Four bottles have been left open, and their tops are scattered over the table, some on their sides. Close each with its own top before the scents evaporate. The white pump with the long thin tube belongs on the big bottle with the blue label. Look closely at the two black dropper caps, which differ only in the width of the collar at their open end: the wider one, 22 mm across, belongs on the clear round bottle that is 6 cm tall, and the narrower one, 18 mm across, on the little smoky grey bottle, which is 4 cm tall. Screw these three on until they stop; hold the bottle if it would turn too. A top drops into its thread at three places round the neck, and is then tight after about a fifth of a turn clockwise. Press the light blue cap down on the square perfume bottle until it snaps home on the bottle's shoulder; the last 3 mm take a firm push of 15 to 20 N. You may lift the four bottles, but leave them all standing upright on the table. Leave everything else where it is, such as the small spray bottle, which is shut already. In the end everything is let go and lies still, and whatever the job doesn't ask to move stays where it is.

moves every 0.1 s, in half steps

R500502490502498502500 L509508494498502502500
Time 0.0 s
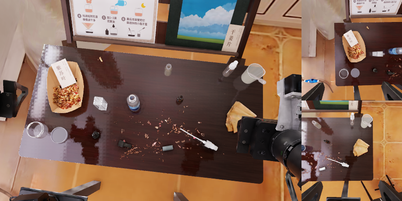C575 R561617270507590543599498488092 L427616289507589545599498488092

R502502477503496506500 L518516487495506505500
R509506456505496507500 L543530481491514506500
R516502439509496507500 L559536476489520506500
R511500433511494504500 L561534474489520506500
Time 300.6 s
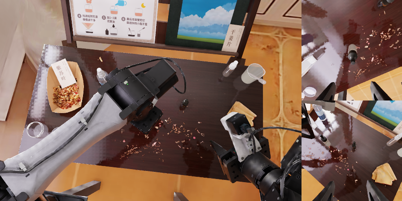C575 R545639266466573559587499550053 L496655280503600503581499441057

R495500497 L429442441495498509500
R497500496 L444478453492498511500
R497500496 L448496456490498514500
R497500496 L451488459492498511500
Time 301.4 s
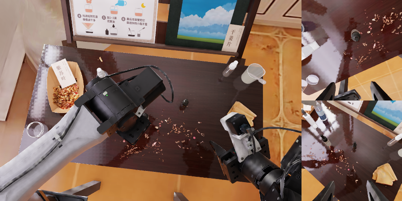C575 R545639266466573559587500550053 L489652274500600500581500441057

L475492482
L479488485
L480486487
L482486487
L482486487
L482486487
L482486487
L482486487
L482486487
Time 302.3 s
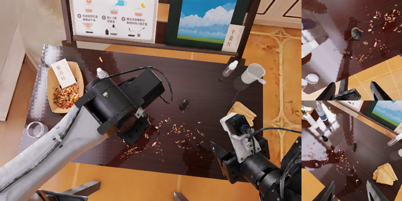C575 R545639266466573559587500550053 L488652273500600499581500441057

L482484487
L484486488
L486492490
L489498492
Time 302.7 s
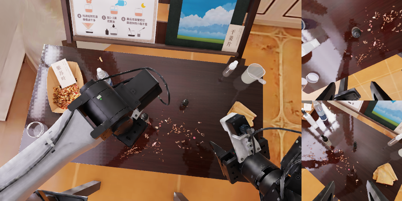C575 R545639266466573559587500550053 L488650273501600501581500442057

L489500492
L489500492
L489500492
L489500492
L489500492
L491500493
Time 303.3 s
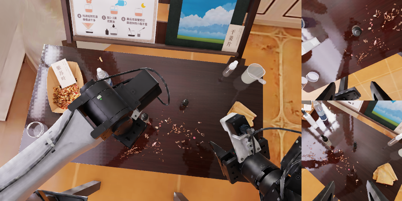C575 R545639266466573559587500550053 L487650272500600500581500442057

L493500495
L495500497
L498498498
hold
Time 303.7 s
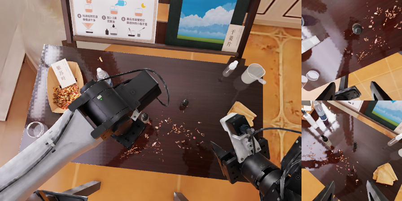C575 R545639266466573559587500550053 L487651272499600499581500442057

hold
hold
hold
hold
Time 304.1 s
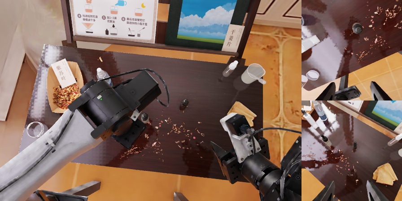C575 R545639266466573559587500550053 L486651272499600499581500442057

hold
hold
hold
hold
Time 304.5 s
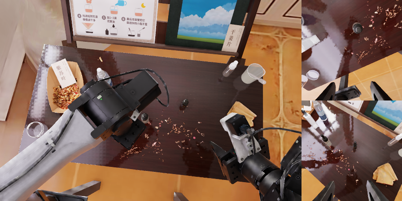C575 R545639266466573559587500550053 L486651271499600499581500442057

hold
hold
hold
hold
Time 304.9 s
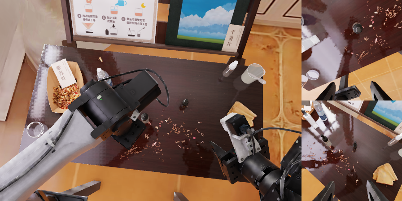C575 R545639266466573559587500550053 L486651271499600499581500442057

done
